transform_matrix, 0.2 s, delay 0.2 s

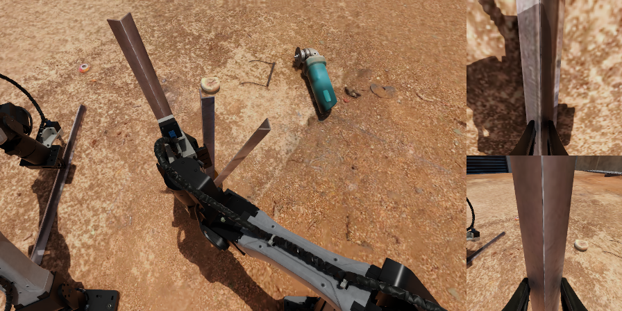R 341 55 280, 87 45 -20, 46 -89 1, 33. L 373 473 25, 6 -1 -100, 3 -100 1, 15. Camera 66 -82 759, 44 1 -90, 3 -100 0
right matrix: 0.169 0.457 0.873 0.341 0.103 -0.889 0.446 0.055 0.980 0.014 -0.197 0.280; gripper: 0.033
left matrix: 0.998 0.026 0.064 0.373 0.027 -1.000 -0.006 0.473 0.064 0.008 -0.998 0.025; gripper: 0.015

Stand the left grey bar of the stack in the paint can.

right matrix: 0.161 0.462 0.872 0.339 0.091 -0.887 0.453 0.055 0.983 0.007 -0.185 0.284; gripper: 0.013
left matrix: 0.999 0.027 0.020 0.363 0.027 -0.999 -0.017 0.471 0.019 0.018 -1.000 0.012; gripper: 0.012
